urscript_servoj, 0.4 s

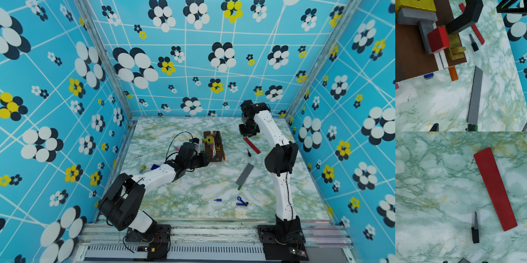R joints 14 138 143 -88 6 7, 477 -209 134, 15 -6 -99, 9 -99 7, 25. L joints -35 86 45 8 20 -42, 319 21 142, 46 -73 -52, -27 -67 69, 23. Camera -118 69 883, 64 1 -77, 1 -100 -1
servoj([0.2427, 2.4086, 2.4944, -1.5391, 0.1091, 0.1207]) # right
rq_move(184) # right
servoj([-0.6024, 1.4925, 0.7859, 0.1364, 0.3518, -0.7245]) # left
rq_move(191) # left

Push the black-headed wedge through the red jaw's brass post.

servoj([0.1651, 2.4126, 2.3677, -1.5193, 0.0383, 0.0041]) # right
rq_move(182) # right
rq_move(189) # left
